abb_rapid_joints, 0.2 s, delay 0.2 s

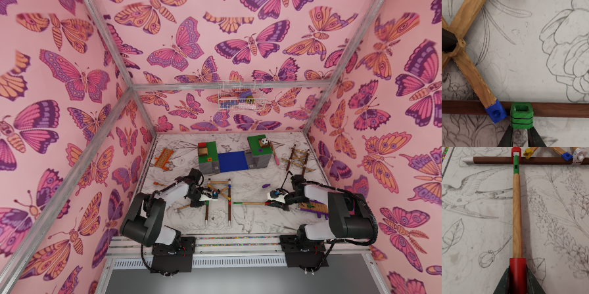R joints -3 82 28 -35 -51 -91, 183 -182 33, 4 78 -63, 100 -4 1, 16. L joints -21 83 39 -39 19 71, 199 170 22, -2 -35 -94, -100 5 0, 14. Camera -121 73 886, 64 0 -77, -2 -100 -1
T_ROB_R: MoveAbsJ [-2.8,82.5,27.8,-35.1,-51.0,-91.2], vmax, fine, tool0;
T_ROB_R: g_MoveTo 16.4;
T_ROB_L: MoveAbsJ [-20.7,83.3,38.8,-38.8,19.1,71.0], vmax, fine, tool0;
T_ROB_L: g_MoveTo 13.7;

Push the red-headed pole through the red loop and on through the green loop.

T_ROB_R: MoveAbsJ [-1.0,82.9,26.8,-31.8,-50.5,-87.3], vmax, fine, tool0;
T_ROB_R: g_MoveTo 0.0;
T_ROB_L: g_MoveTo 13.8;
